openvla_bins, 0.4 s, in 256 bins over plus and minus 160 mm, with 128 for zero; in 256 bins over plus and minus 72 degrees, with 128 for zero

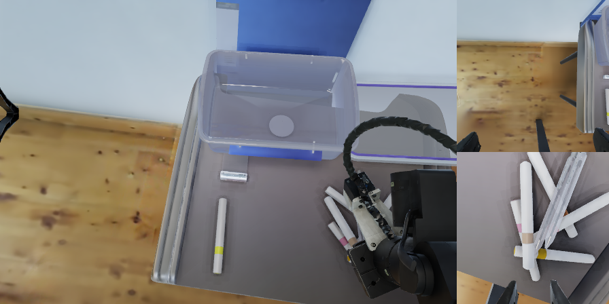R 211 148 602, 3 16 99, 92 -39 3, 30. L -274 -43 432, 6 -11 99, 100 8 -5, 93. Camera 704, 0 -36 -93

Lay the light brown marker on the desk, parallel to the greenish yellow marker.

128 136 152 108 129 130 82 128 128 128 128 128 128 255
